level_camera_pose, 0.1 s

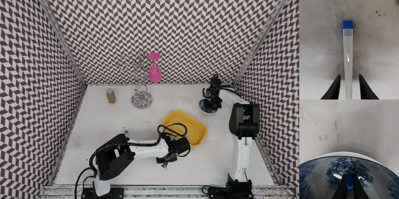R 375 853 598, -2 99 16, 100 2 1, 14. L 70 858 289, -1 98 21, 99 -1 12, 35. Camera 878, -1 78 63, 100 1 0
R594713400498599516600502501014 L518714322499598521599499512035

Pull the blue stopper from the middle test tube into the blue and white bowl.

R593711401500598522600500501000 L517717322496598521599501512035
